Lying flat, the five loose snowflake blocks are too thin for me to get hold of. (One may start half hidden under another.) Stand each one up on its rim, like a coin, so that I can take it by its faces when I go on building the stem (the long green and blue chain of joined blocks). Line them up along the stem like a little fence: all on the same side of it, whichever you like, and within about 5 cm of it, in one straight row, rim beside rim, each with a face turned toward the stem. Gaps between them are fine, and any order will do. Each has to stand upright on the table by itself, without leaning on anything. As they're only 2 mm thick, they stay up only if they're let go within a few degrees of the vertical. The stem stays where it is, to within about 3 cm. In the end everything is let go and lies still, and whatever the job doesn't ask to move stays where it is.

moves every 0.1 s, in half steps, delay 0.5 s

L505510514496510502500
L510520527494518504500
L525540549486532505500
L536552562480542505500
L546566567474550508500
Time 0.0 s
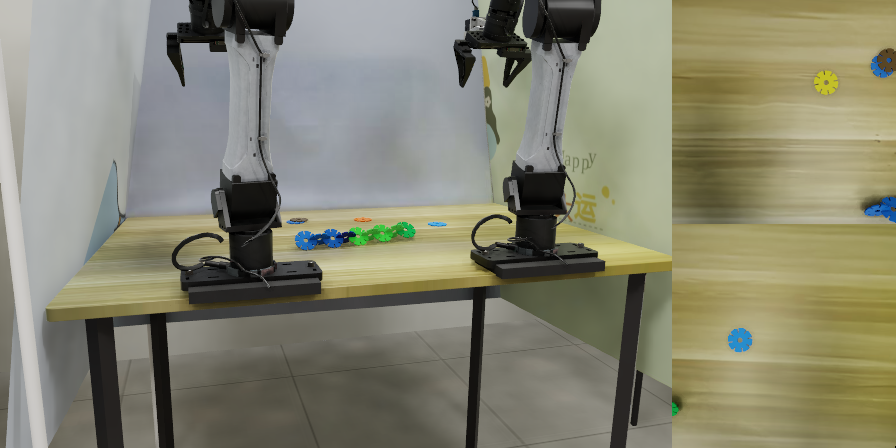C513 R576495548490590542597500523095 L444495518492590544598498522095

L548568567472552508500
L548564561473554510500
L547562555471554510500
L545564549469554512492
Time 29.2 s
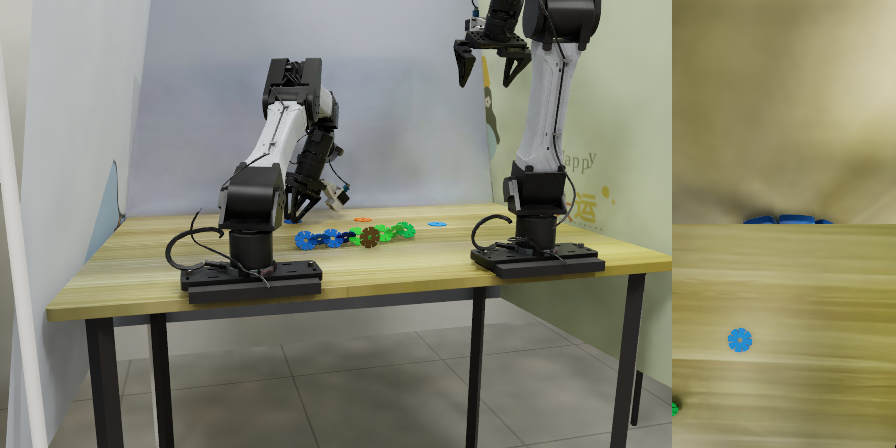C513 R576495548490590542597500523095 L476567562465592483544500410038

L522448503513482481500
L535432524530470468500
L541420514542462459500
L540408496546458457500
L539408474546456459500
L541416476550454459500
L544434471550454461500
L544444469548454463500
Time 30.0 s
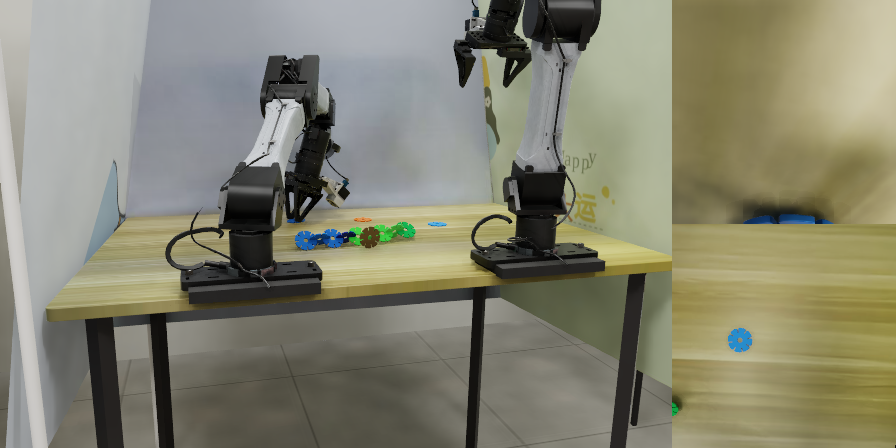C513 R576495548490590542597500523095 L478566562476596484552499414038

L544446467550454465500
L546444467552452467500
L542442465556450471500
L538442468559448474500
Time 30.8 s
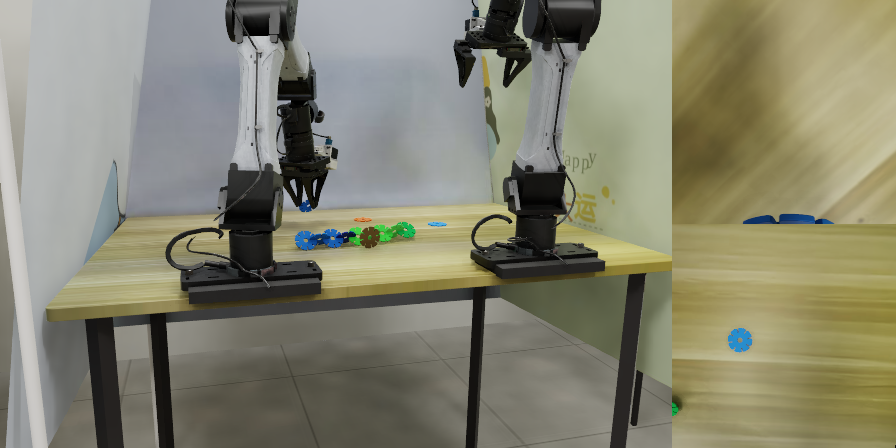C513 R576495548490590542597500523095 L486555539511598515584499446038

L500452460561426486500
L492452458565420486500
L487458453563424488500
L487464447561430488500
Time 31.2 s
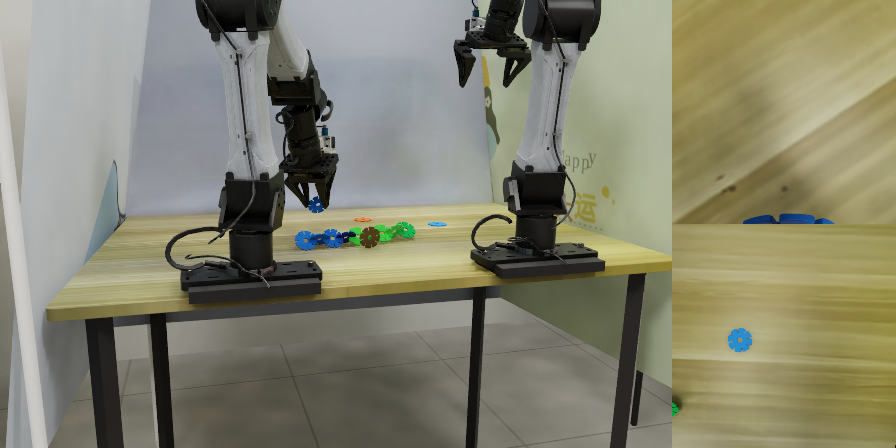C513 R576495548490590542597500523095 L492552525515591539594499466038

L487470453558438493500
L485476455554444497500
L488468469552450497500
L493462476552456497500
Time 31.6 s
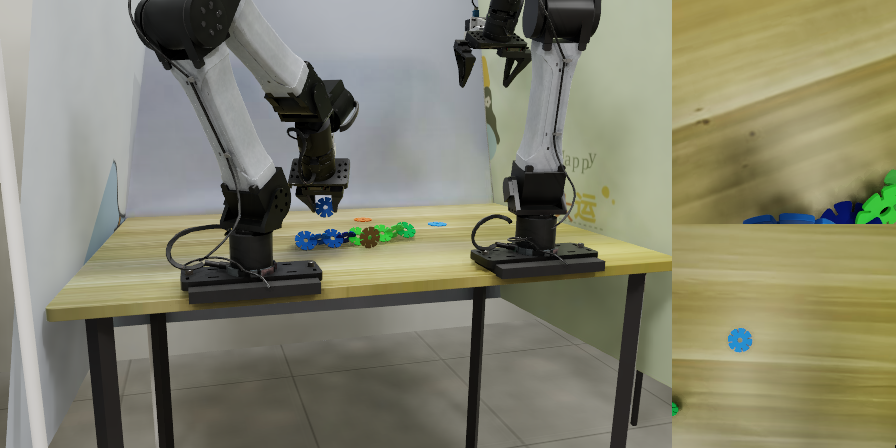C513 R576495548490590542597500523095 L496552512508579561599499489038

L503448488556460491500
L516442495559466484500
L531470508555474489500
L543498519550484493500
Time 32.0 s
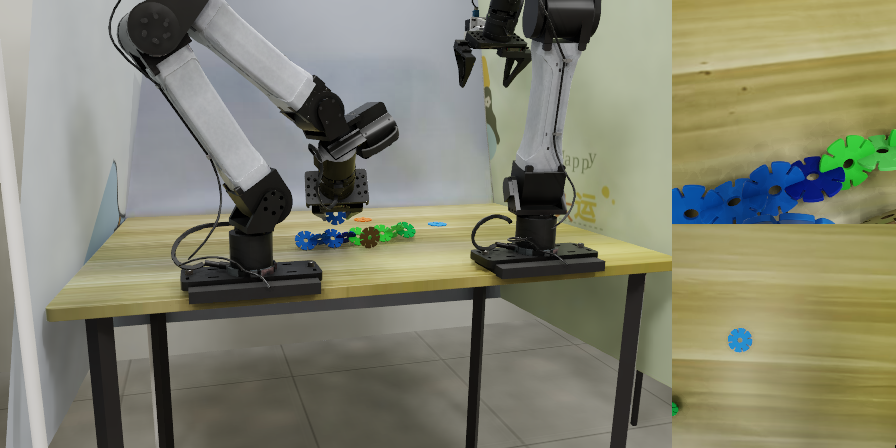C513 R576495548490590542597500523095 L500554500497566575600498506038

L524514529540490502500
L504518530530494506500
L497506522522498507500
L497500516516500507500
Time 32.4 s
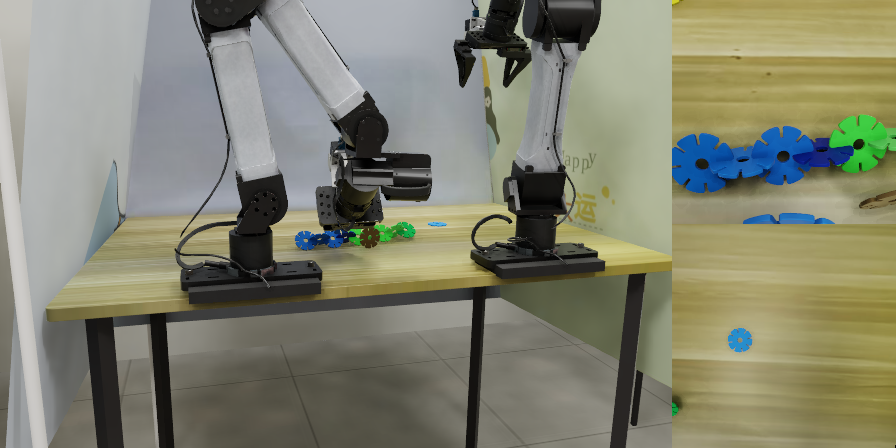C513 R576495548490590542597500523095 L502556495481551584597498524038

L501494510512504507500
L500498504506502508500
L500498502502502506500
L502500500
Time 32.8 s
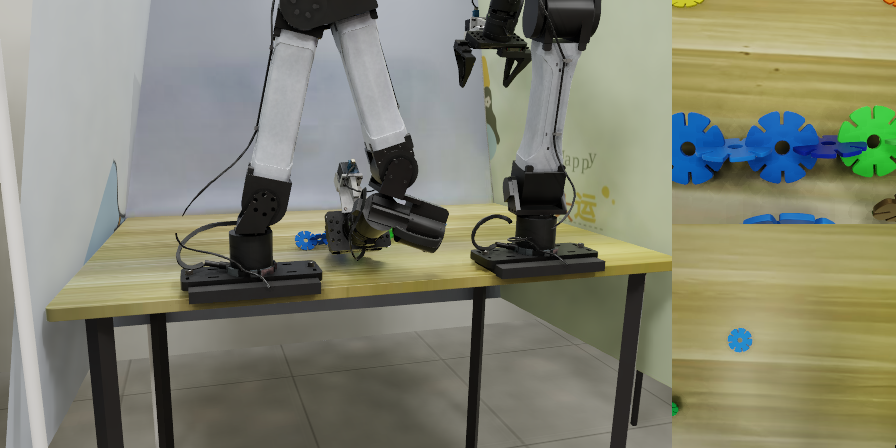C513 R576495548490590542597500523095 L502564497473543586595500530038

L506494500498500500500
L508492500498500498500
L508492500
L508492500
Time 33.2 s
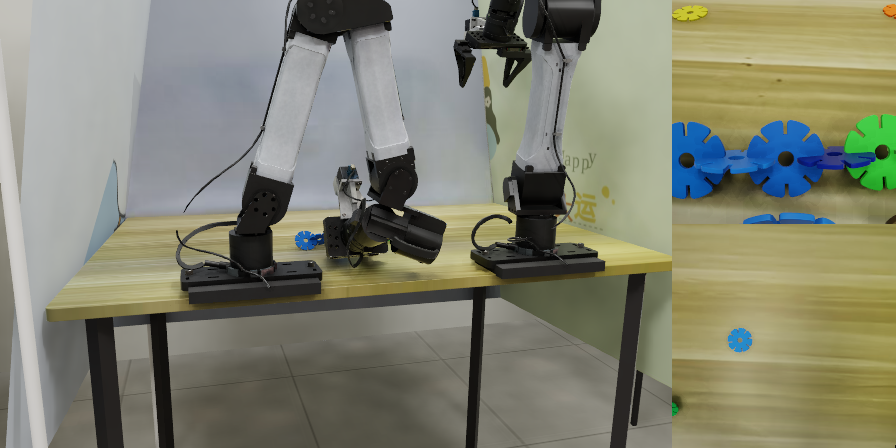C513 R576495548490590542597500523095 L501564498473537589596501529038

L508492500
L508492500
L508492500
L508492500
L508492500
L506492500
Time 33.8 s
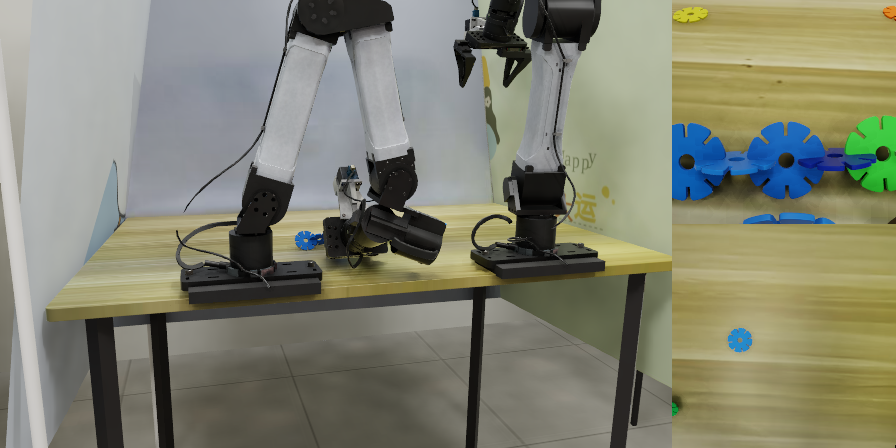C513 R576495548490590542597500523095 L501564498473537589596501529038

L506492500
L504492500
L504492500
L504492500
L504492500
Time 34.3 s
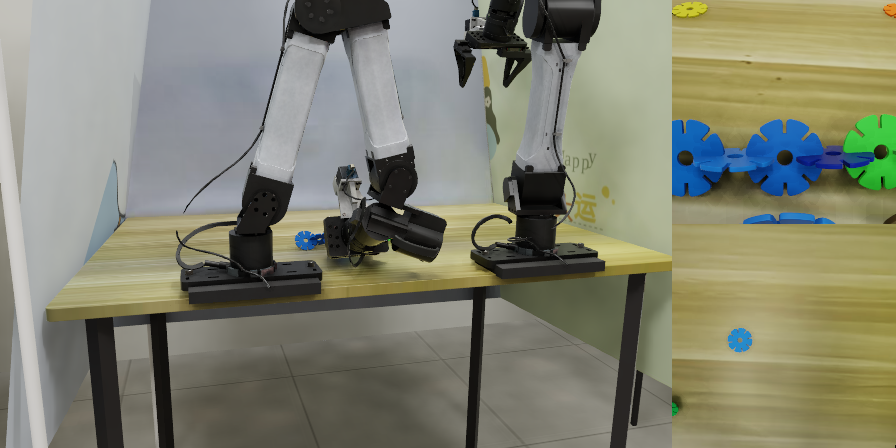C513 R576495548490590542597500523095 L502564498473539588595499530038

L504492502
L504492502
L504492500
L504492500
L502496502502500502514
L500498502502500502513
L500496504504502502509
L500490506508504504500
L486478495501512520500
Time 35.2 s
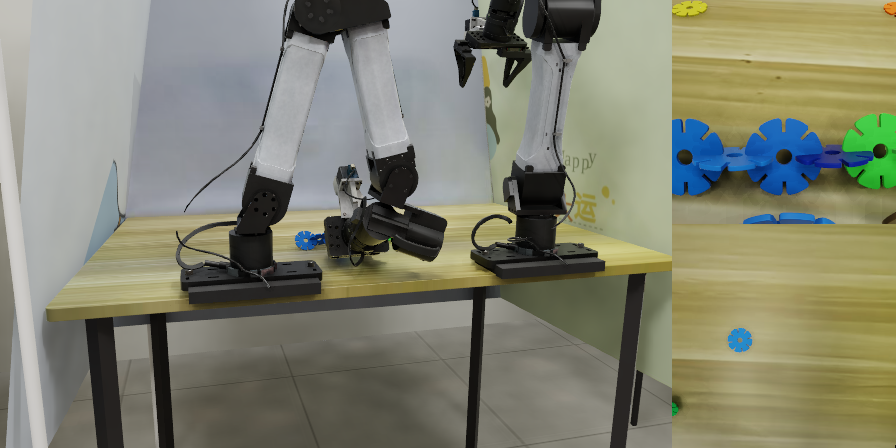C513 R576495548490590542597500523095 L502564498473539588595500530038

L471468482494520538500
L480450471480534537500
L496436466468542532500
L506428498458532506500
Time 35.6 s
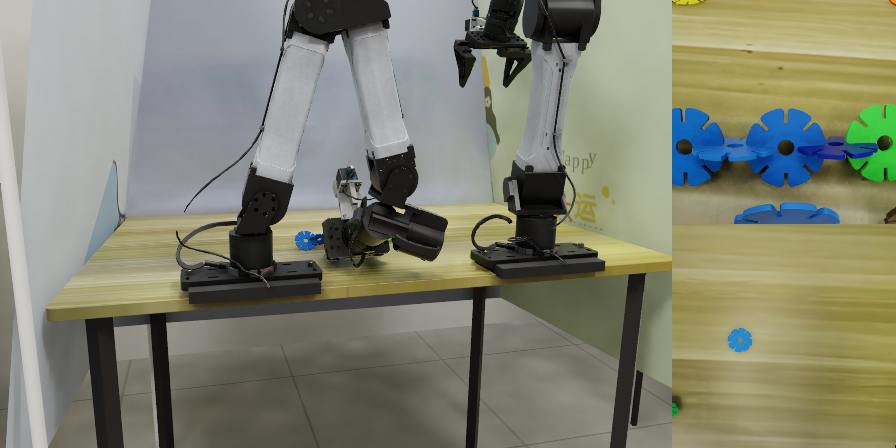C513 R576495548490590542597500523095 L502566497472541587595499531050

L508430528453518491500
L478444561453502489500
L470454576453498487500
L457468581451494489500
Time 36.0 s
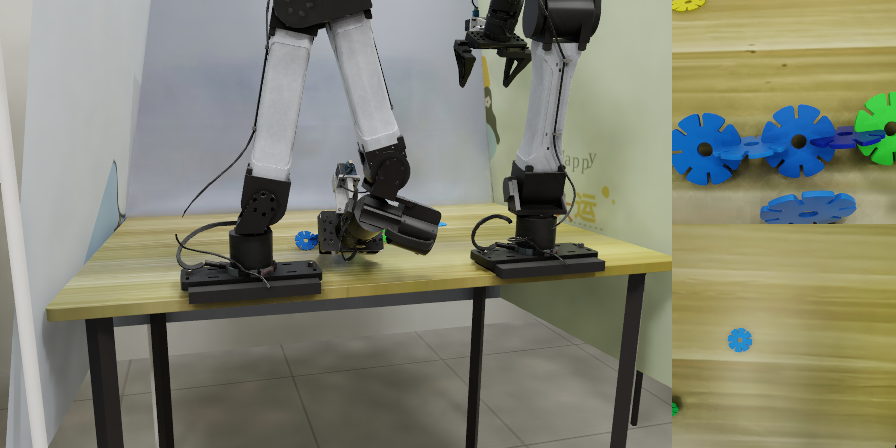C513 R576495548490590542597500523095 L500562494477546586597507523050

L447480579449492491500
L442486578449488489500
L440490578449486485500
L442490576451482479505
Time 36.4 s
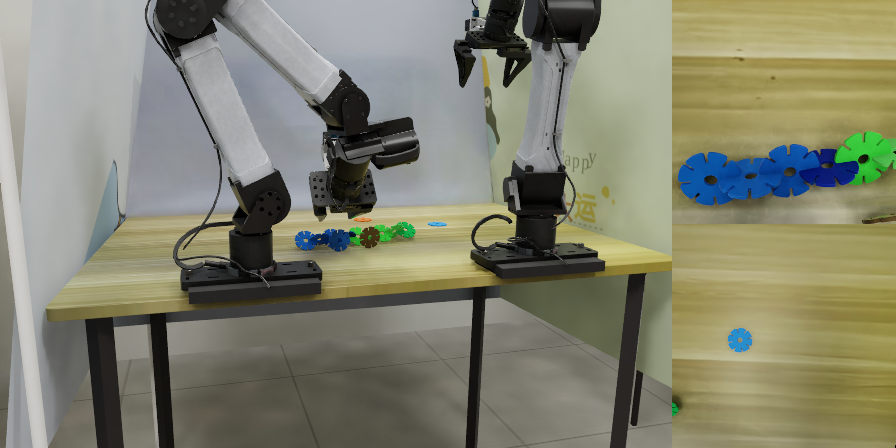C513 R576495548490590542597500523095 L498551500486568572597497522050

L440490574450480475505
L444492567452478473500
L446496563450476469500
L449498557452476467500
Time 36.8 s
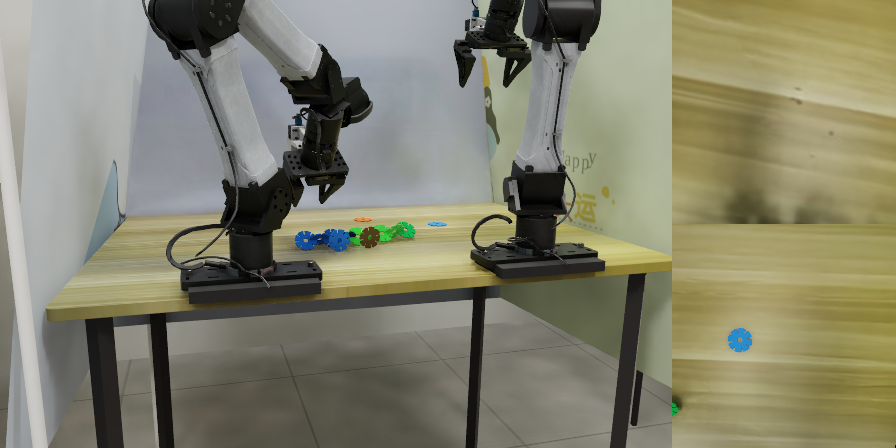C513 R576495548490590542597500523095 L486548514482586549592496540050

L451500553452474465500
L457504549454474461500
L462506542455474459500
L468518538459474456500
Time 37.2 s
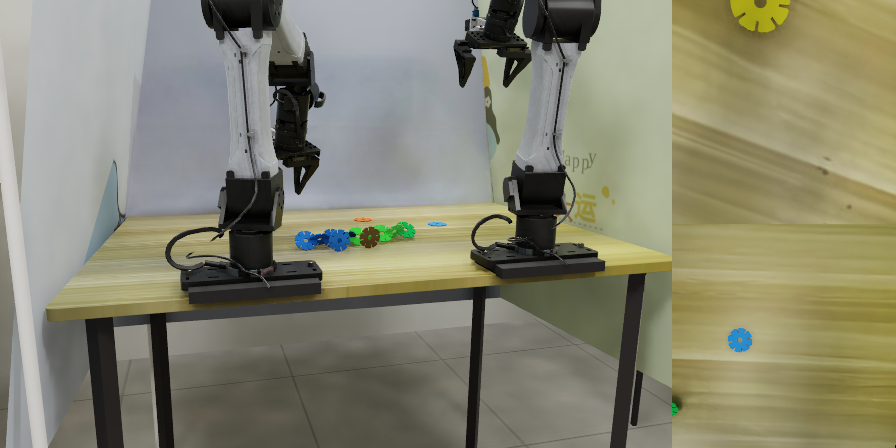C513 R576495548490590542597500523095 L473547530491598520581495558055

L472526534463476456500
L475544521466480464500
L477560511468484472500
L490556493473492482500
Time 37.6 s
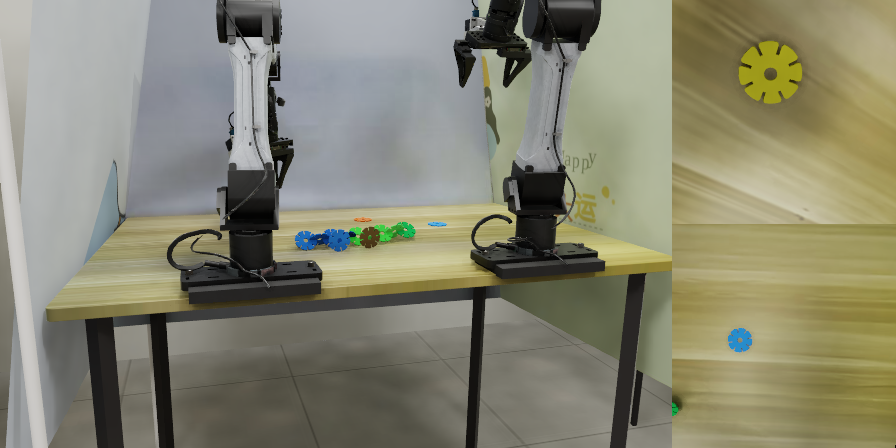C513 R576495548490590542597500523095 L465547543507600504570492571055

L497548482475496489500
L503524482484500497500
L499508490490502505500
L498504492494502504500
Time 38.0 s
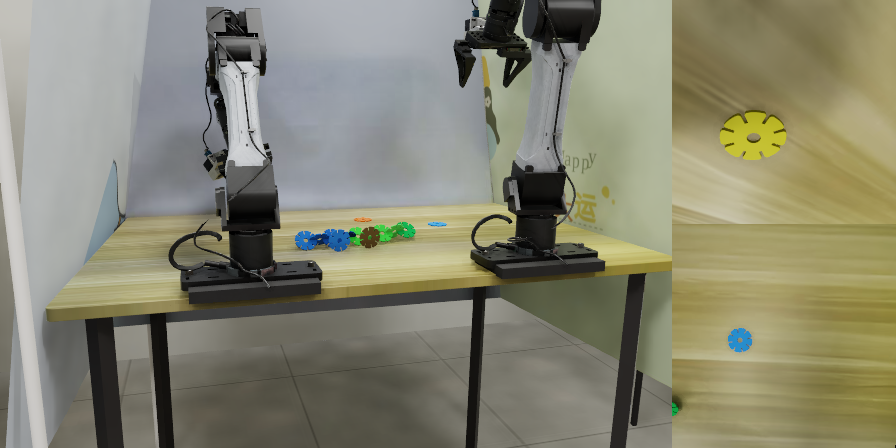C513 R576495548490590542597500523095 L458553552528596493557489581055

L498504492494502504500
L498504492494502506500
L498504492494502506500
L498504492492502504500
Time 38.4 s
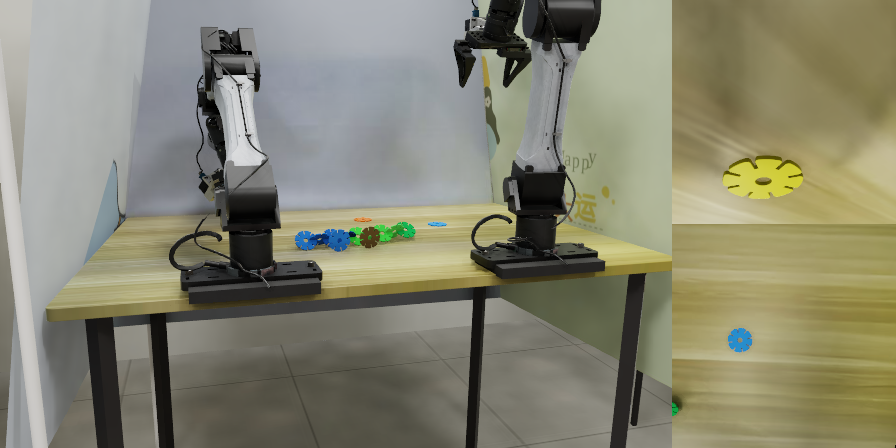C513 R576495548490590542597500523095 L457560552535592486554492584055

L498504492494502504500
L498504492494502506500
L498504492494502506500
L498504492492502504500
L498504492494502504500
L498504492494502504500
L498504492494502504500
L498504492494502506500
L499516480484500507500
L498526468476498507500
L498536466472498508500
L498546466472498506500
L498544470474500506500
L498534474480500505500
L497528476482500505500
L497528478482500505500
L497532476482502505500
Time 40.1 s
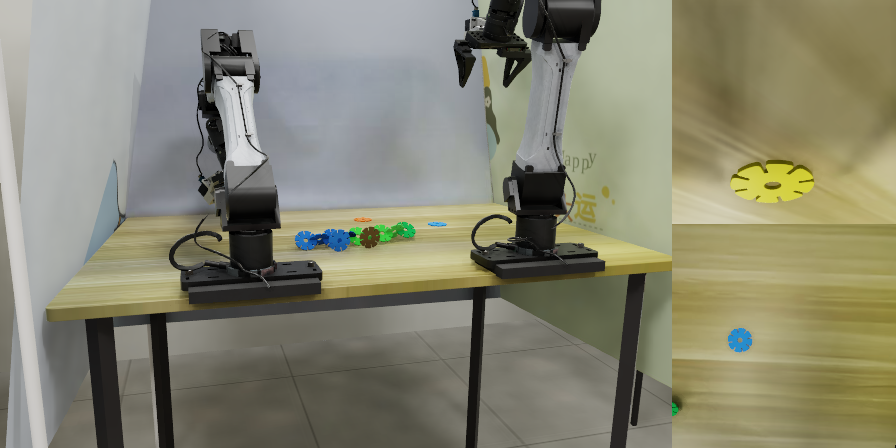C513 R576495548490590542597500523095 L457562550535592482553496585055

L497536476480502505500
L497528478484502507500
L495526478484502507500
L495520480486502507495
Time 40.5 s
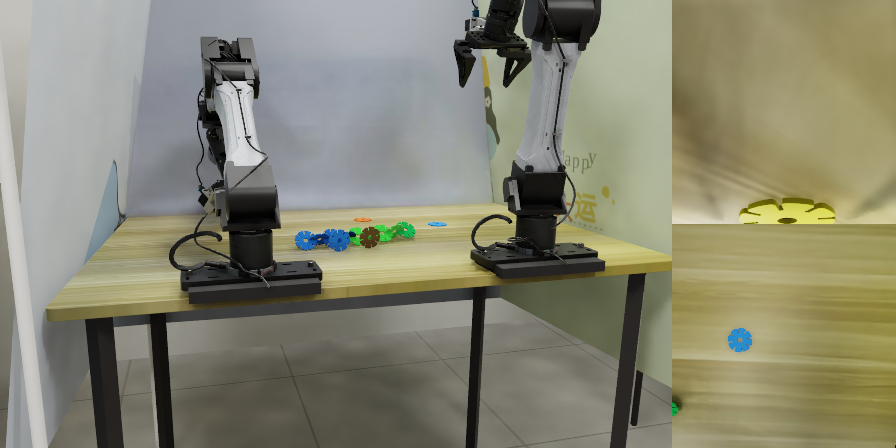C513 R576495548490590542597500523095 L457565549536591478553499585055

L497516482486502507495
L497514482488502507490
L495512482488500507490
L495510484488502507490
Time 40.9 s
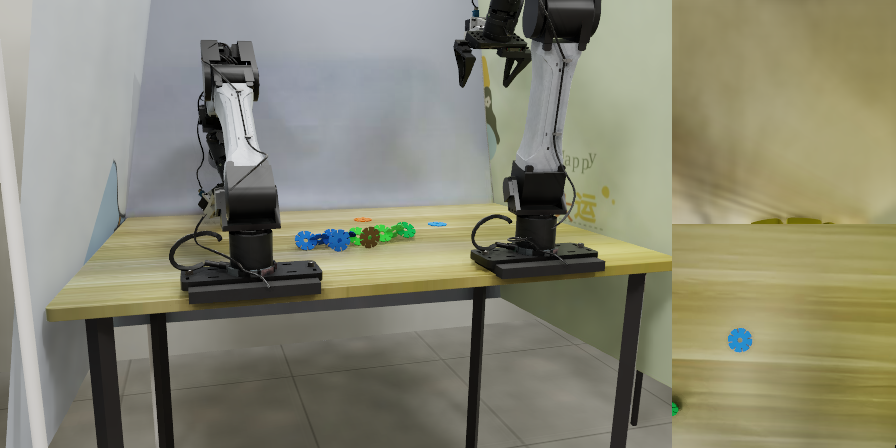C513 R576495548490590542597500523095 L457567548536590477553501585055

L497508484488500507490
L495504486490500507490
L493500486494500504490
L493500486494500504495
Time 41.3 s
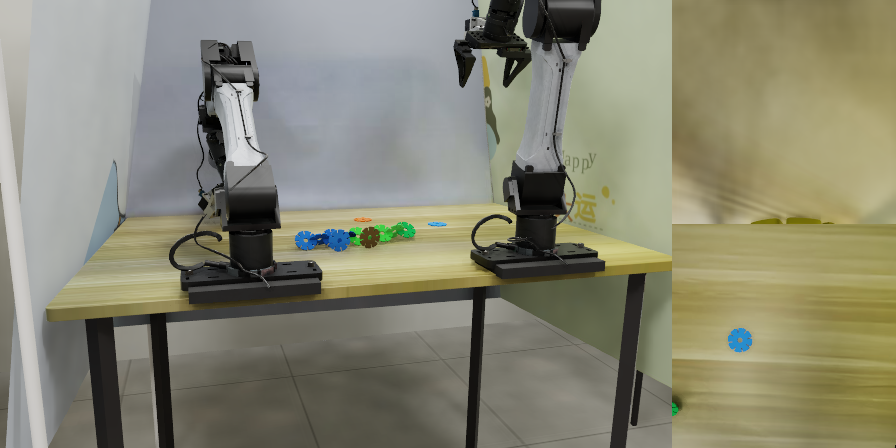C513 R576495548490590542597500523095 L457567548536590477553501585045

L495500486492500504495
L497500488492502504495
L497500488492502504505
L497500488492502504500
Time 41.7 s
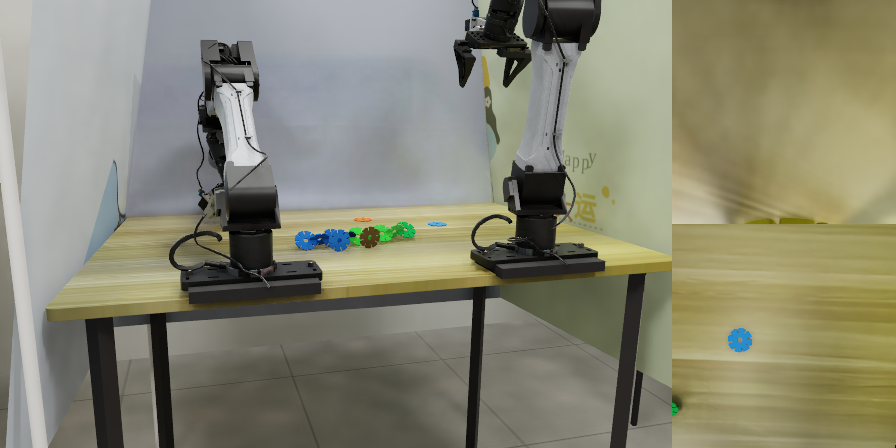C513 R576495548490590542597500523095 L457567548536590477553501585038

L497500488492502504500
L497500486492502504500
L497500488494502504500
L498502492494500504500
L498502492
L498502492
L498500494
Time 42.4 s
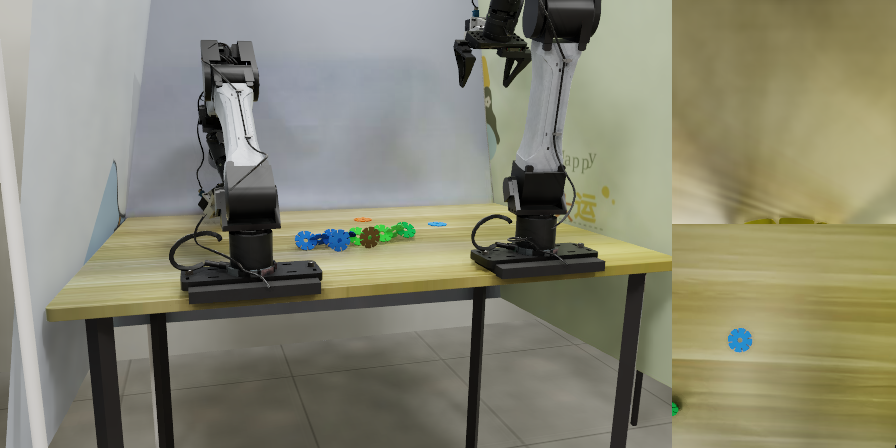C513 R576495548490590542597500523095 L457567548536590476553501585038

L498500494
L498500494
L498502494
L498502494
L498502496
L500502496
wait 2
L498502496
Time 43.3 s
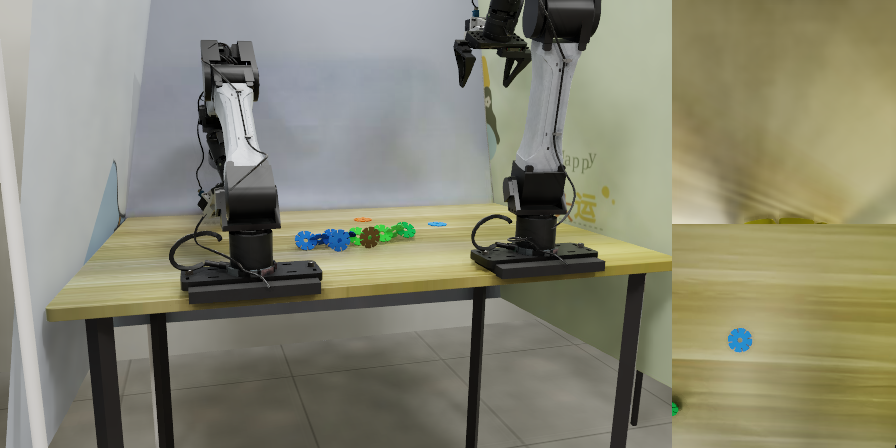C513 R576495548490590542597500523095 L457567547535590475553503585038

L498502496
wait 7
L498482494498502502500
L495462490496502504500
L487450511515508519500
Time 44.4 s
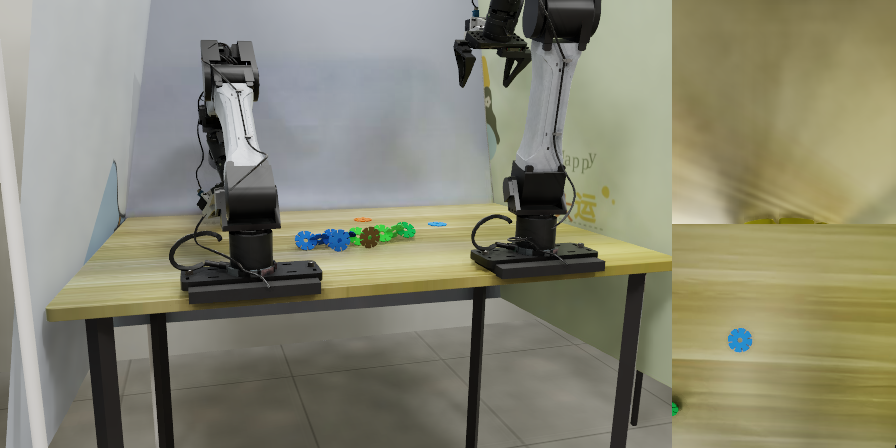C513 R576495548490590542597500523095 L457567547535590474553504585038

L482442533536512534500
L497434522549520545500
L513424509557524549500
L523432491557526549500
L523446487559524549500
L523464479559522547500
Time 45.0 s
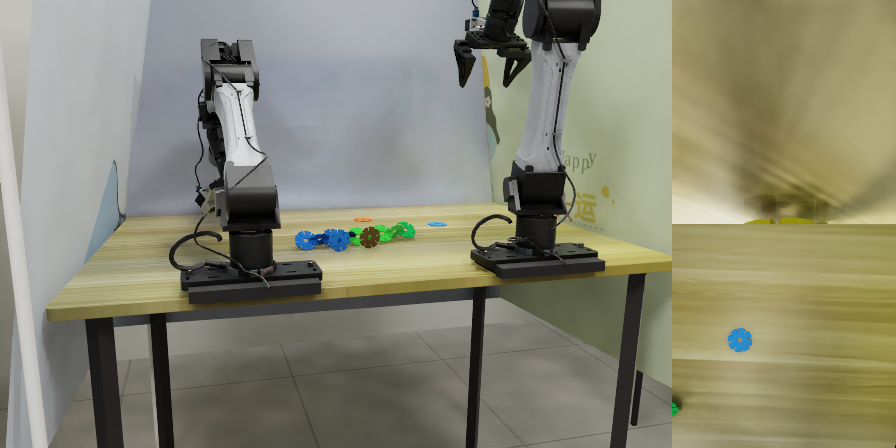C513 R576495548490590542597500523095 L455564546528592473554508584038

L523468479559522547500
L527468476563522544500
L527464478565520542500
L526464470566516538500
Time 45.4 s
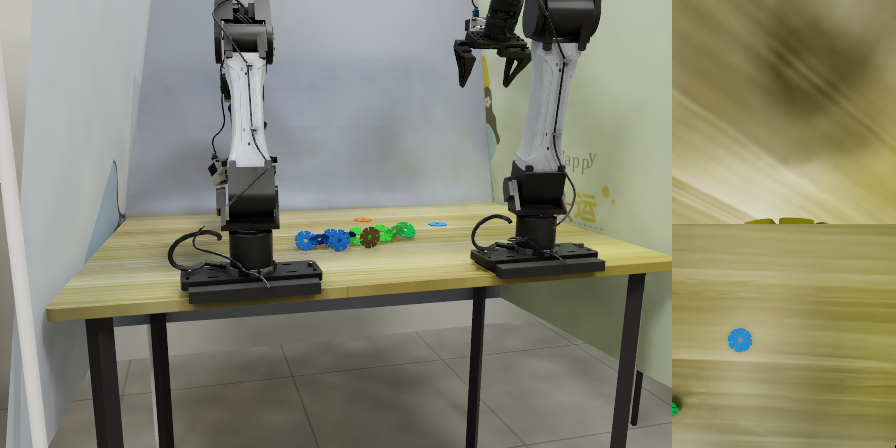C513 R576495548490590542597500523095 L460555540507599488564505577038

L526464468566514536500
L526468464568512534500
L528470460568510532500
L521474453568506530500
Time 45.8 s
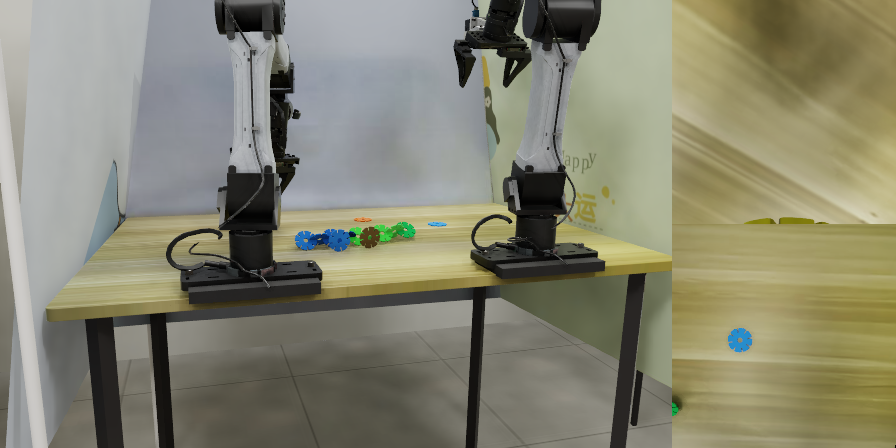C513 R576495548490590542597500523095 L467552528486599508574505567038

L515474445568504528500
L517476447573502518500
L519478449575504510500
L525486456572508502500
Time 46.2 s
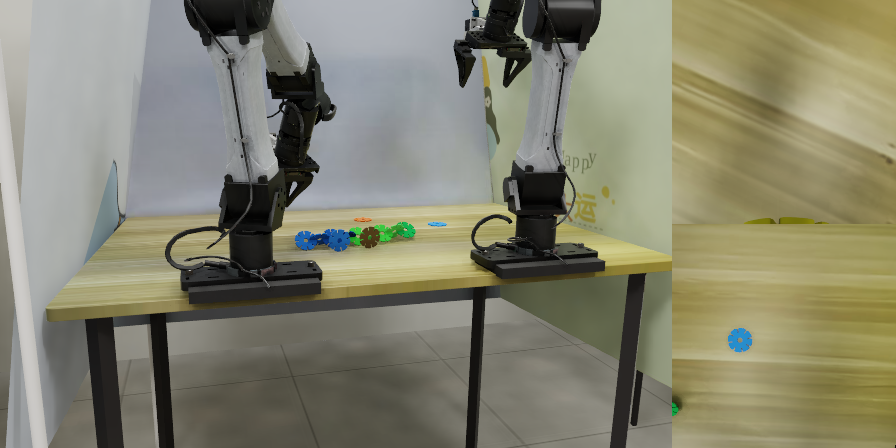C513 R576495548490590542597500523095 L473551515472590534582504556038

L532494460568512498500
L548518469560520492500
L561540474552528491500
L533548488538522492500
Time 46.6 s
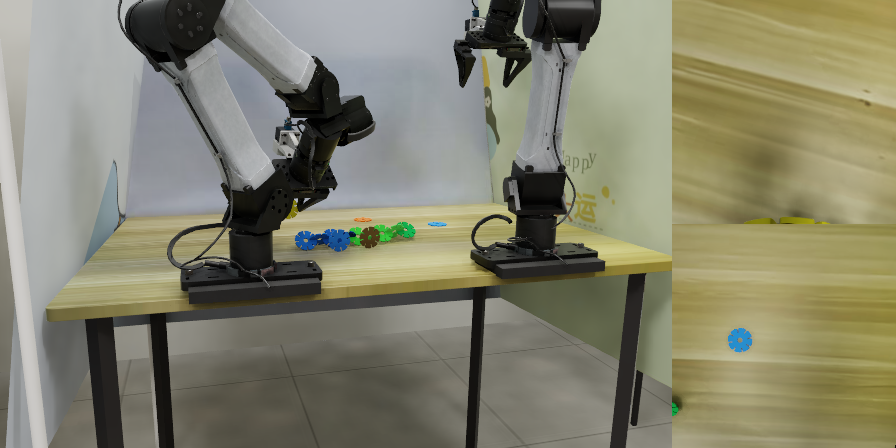C513 R576495548490590542597500523095 L480550503468572562589501545038

L512548499525512490500
L498536504515504489500
L496530504508502496500
L498518502504500496500
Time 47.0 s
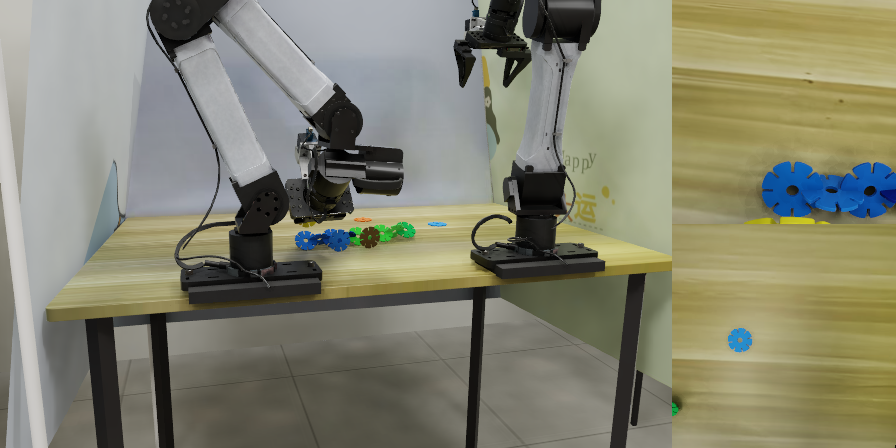C513 R576495548490590542597500523095 L488554494477551582596499528038

L498512502504500498500
L496508500502500498500
L498506500
L502502500500500494500
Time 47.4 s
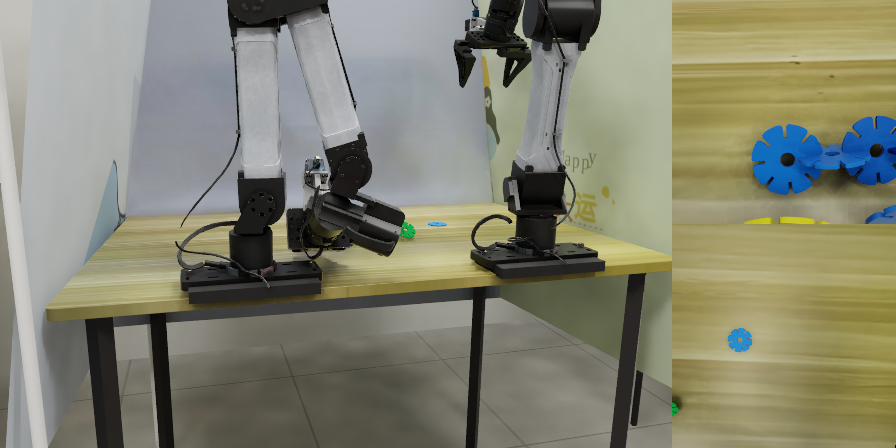C513 R576495548490590542597500523095 L488562493480542588598503521038

L506500500499500490500
L506500500500500492500
L506500500500500492500
L504502500500500492500
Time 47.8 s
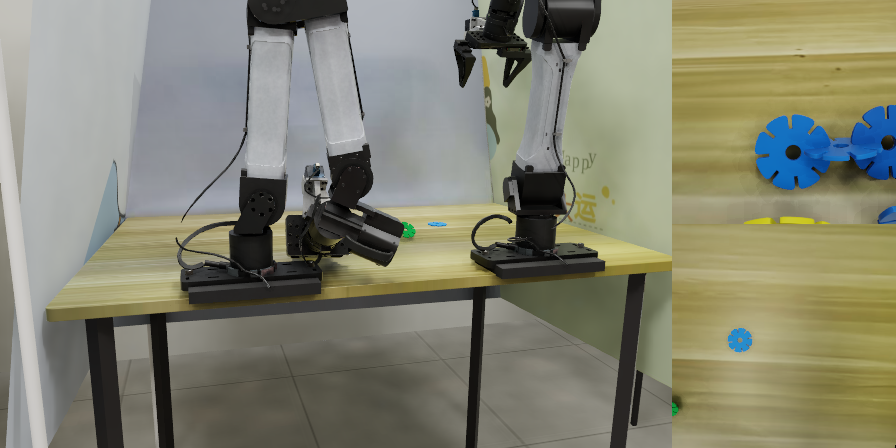C513 R576495548490590542597500523095 L488564493479541589598504522038

L504502500500502492500
L504502500500502494500
L504502500500500494500
hold
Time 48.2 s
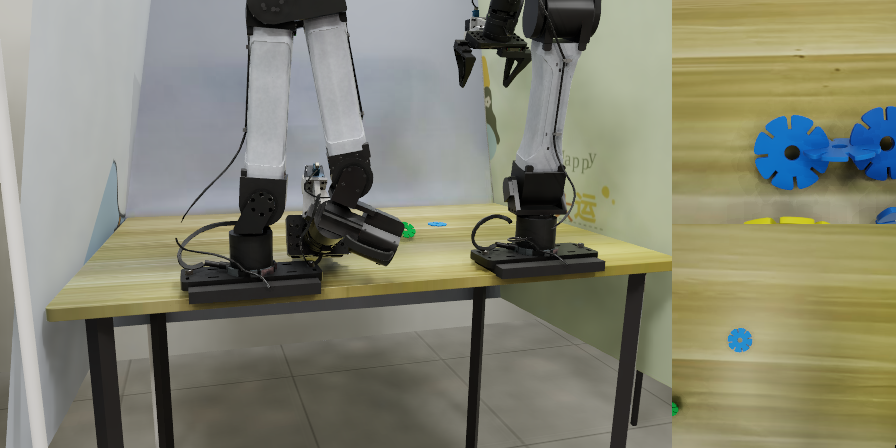C513 R576495548490590542597500523095 L488564493479541589598503522038

hold
R499516510496512498500 L502500500500502498514
R499534522492524496500 L502498502502502500513
R480570527480528497500 L502496502504502500509
R466600530470528498500 L502494504
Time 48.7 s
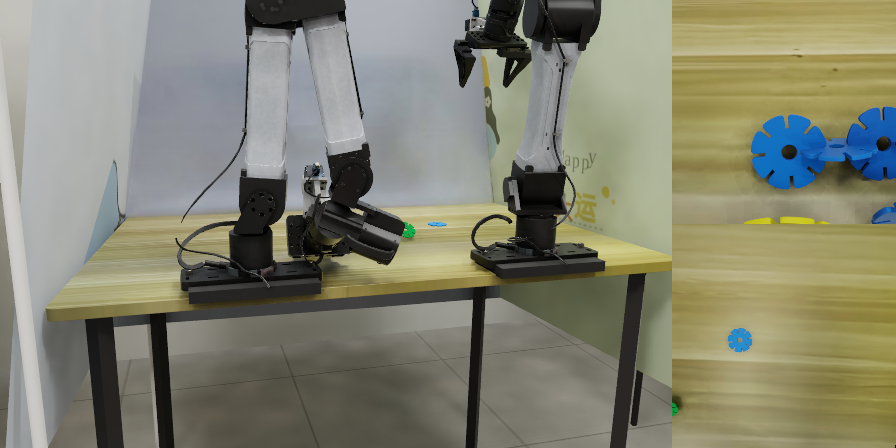C513 R576495548490590542597500523095 L488564493479541589598502522038

R454618529462526498500 L488466503505508522500
R450624527458526498500 L474438502504514542500
R447624523458526500482 L507412514506520528500
R445624517456526503482 L544398525506522508500
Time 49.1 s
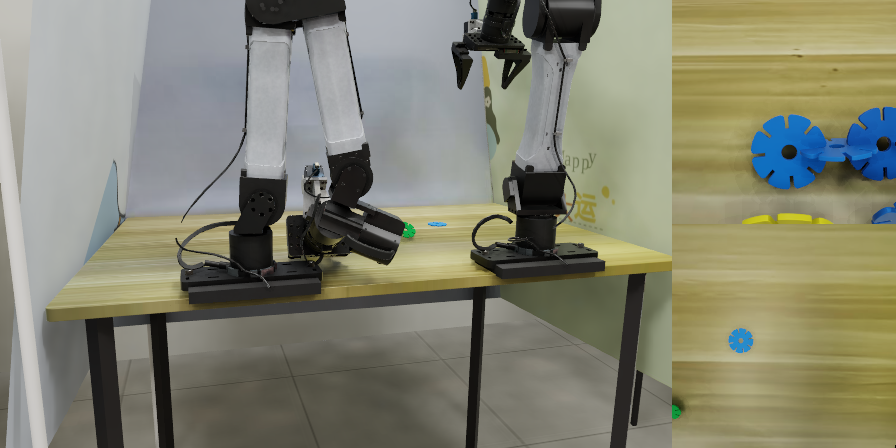C513 R575497548492591540598501519095 L488564493479541589598502522050

R449622513456526505475 L555404543504516494500
R449618511456526507484 L543420558504508496500
R453616511456526507488 L528444566502508502500
R454614509456524509500 L532456570500512502500
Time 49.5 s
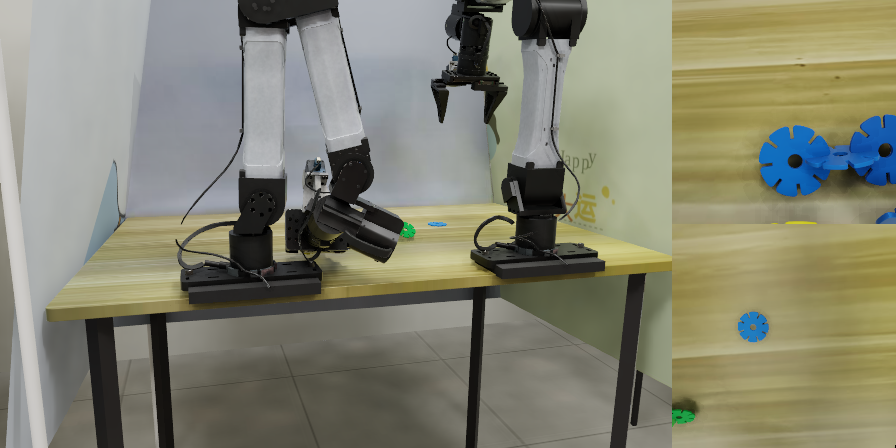C513 R566516552495598519600503509090 L488560493479540589598507520050

R468606504460520506500 L537462582494520498500
R482596499464518502500 L539468592490526497500
R494568492472512500500 L518490595470524502500
R499546490478508499500 L502506596454524507500
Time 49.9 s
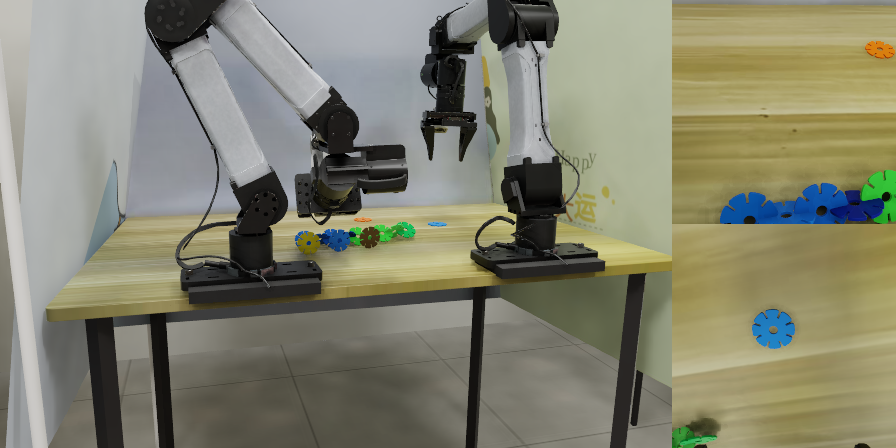C513 R559536556496600497600504497061 L493547499485541590598498517050

R500524494490504501500 L487476587448520501500
R500512502496502500500 L480450575446520493500
R500508502 L464410542457522485500
R502506496 L451392517463522482500
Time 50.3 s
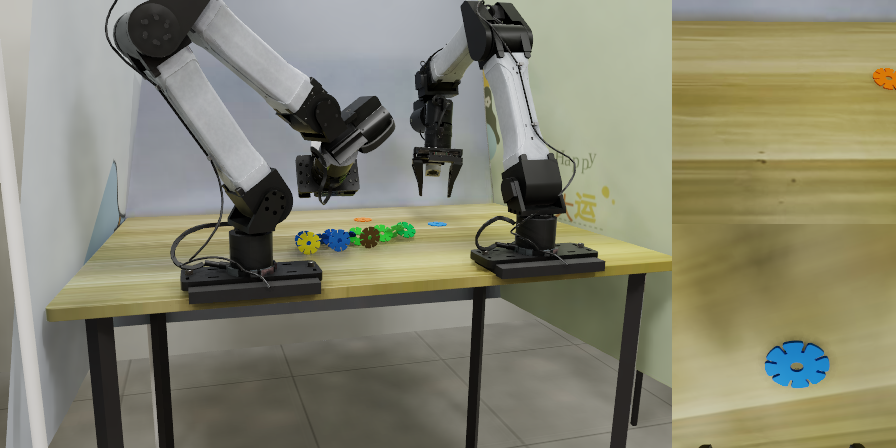C513 R554554556493597476599504488058 L492543511483547587598500520050

R504506494494502498500 L439404484463524484500
R504506492494502498500 L436410470463524486500
R504506492494502498500 L435416458467524486500
R503504490492502498500 L435416454469524488500
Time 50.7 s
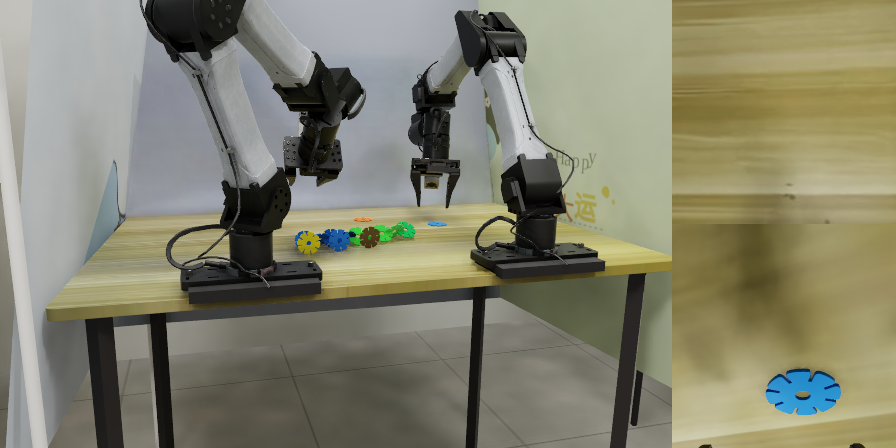C513 R554559557493596473599504487058 L484538526480568571597507521050

R505504488492502498500 L433416452471522488500
R505504488492502498500 L431412452475520487500
R505504488492502498500 L432412468485514491500
R505504488492502498500 L433414480494510492500
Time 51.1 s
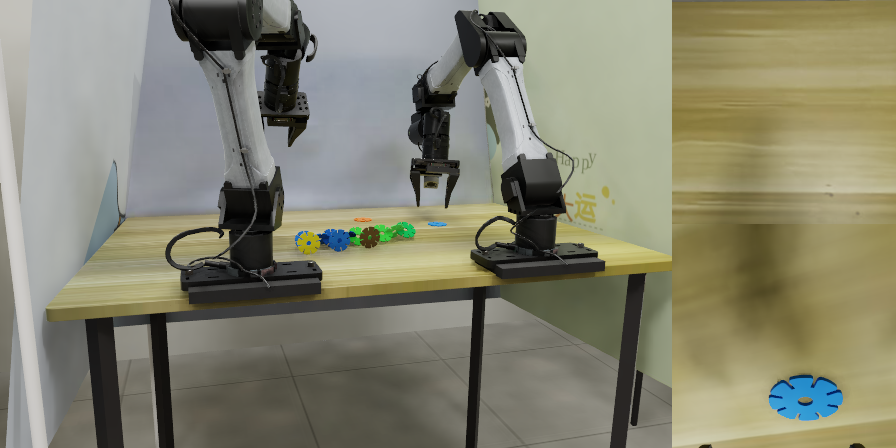C513 R554559557492596474599504487058 L470521527486580558598502521050

R505504488492502498500 L452434495502508496500
R505504488492502498500 L462448504508506500500
R505504488492502498500 L494476496506508498500
R505504488492502498500 L508488492504508498500
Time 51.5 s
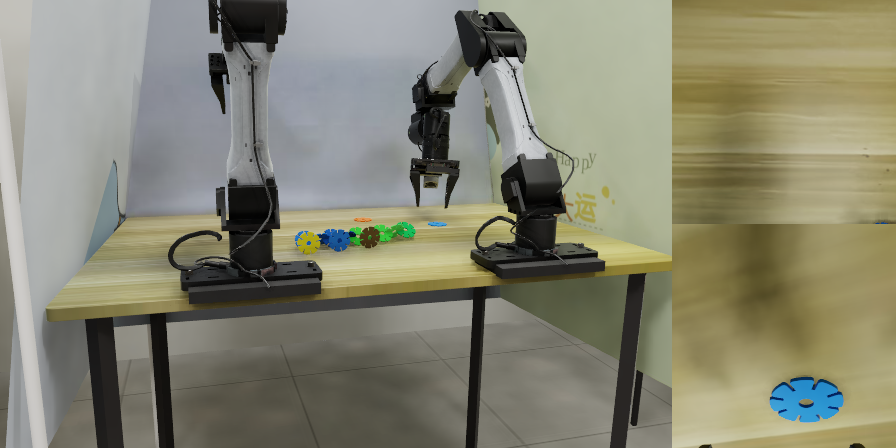C513 R553559558492596475599504487058 L453505521489588546598500522050

R503502488492502498500 L512492495504508498500
R504500492 L508488504508506500500
R502498494 L505484510510506499500
R500498498 L503482514512506501500
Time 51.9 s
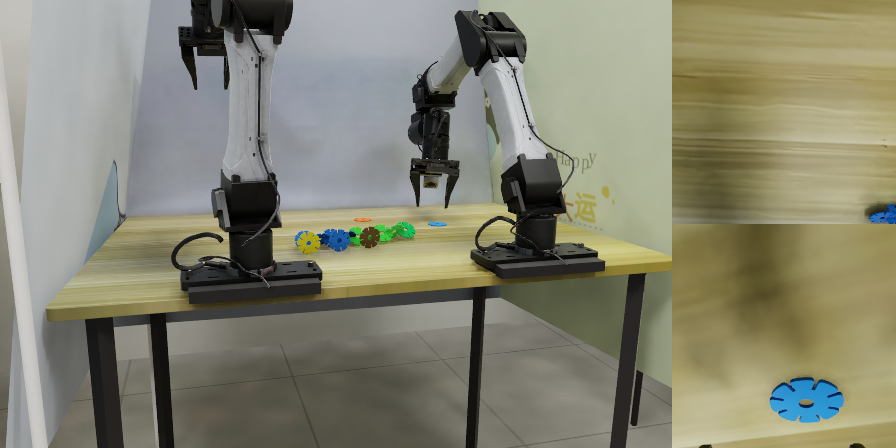C513 R554559558492596474599504487058 L443496519490590542597499524050

L503482516514506501500
L501480518514506501500
L501480518514506501500
L501480518516506503500
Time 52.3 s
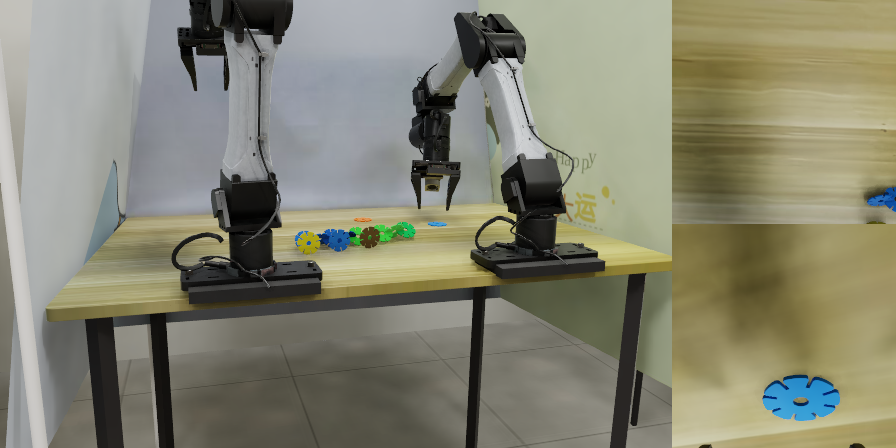C513 R554560556493596471599503486058 L444497516492592538597499524050

L501480518516506503500
L501480518516506503500
L501480518516506503500
L501480518516506503500
L501480518516506503500
L499482518514504503500
L499484514512504501500
L499492510506502502500
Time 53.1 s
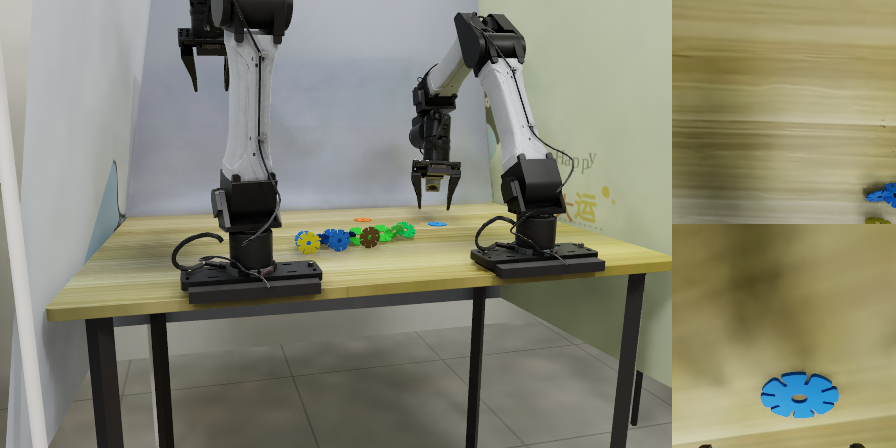C513 R554560556493595471599503485058 L444498515492592537597498524050

L498494508
L496496506
L496496506
L496496506
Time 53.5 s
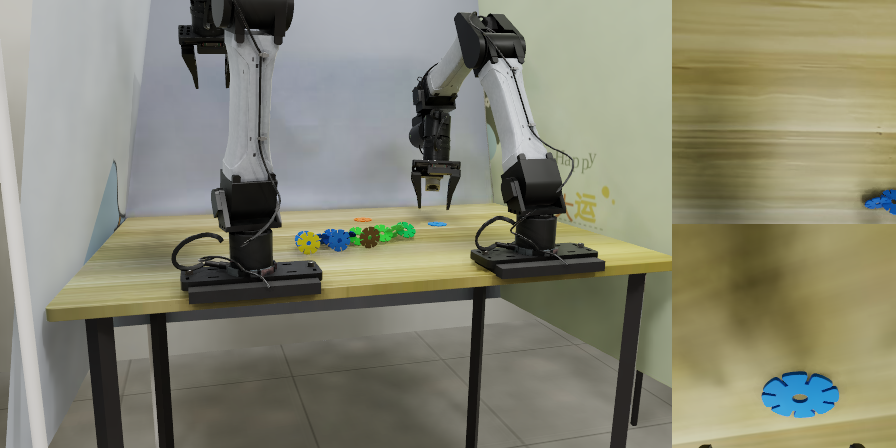C513 R554559556493595471599503485058 L445496517493591541598498522050

L496496506
L496496506
L498496504
L498496504
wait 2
R508510494494500500500
